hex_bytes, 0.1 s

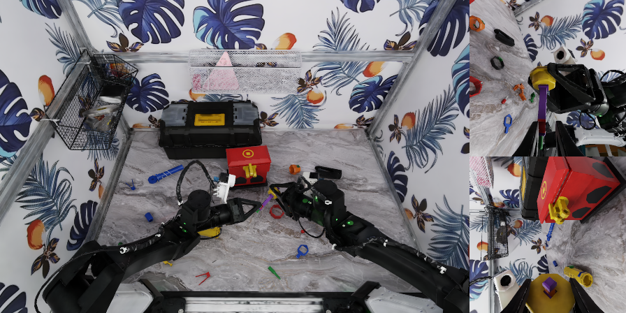R 122 686 414, -67 36 65, 32 93 -18, 40. L 58 684 365, 93 14 34, 26 -90 -34, 20. Camera 900, 0 78 63, 100 0 0

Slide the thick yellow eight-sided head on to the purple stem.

8058027FE7F580A7FFFFF8148077FB7FB819805C7C
